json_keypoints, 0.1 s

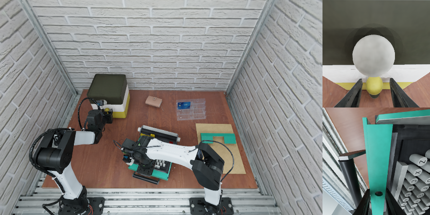R 138 -3 88, -5 -3 -100, 96 -28 -4, 26. L 490 266 108, 94 -3 -34, -3 -100 0, 52. Camera -124 -56 905, 63 -1 -78, 0 -100 1
{"right": {"points": [143.2, 0.6, 207.8, 115.8, 3.4, 88.8, 159.6, -9.3, 87.2]}, "left": {"points": [377.3, 269.3, 148.5, 489.3, 230.2, 108.4, 491.3, 301.8, 108.2]}}

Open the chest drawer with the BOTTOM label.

{"right": {"points": [146.1, 3.6, 212.0, 131.0, 7.5, 92.1, 160.0, -0.9, 91.9]}, "left": {"points": [377.3, 268.0, 148.8, 489.7, 229.7, 109.1, 491.3, 301.3, 109.0]}}
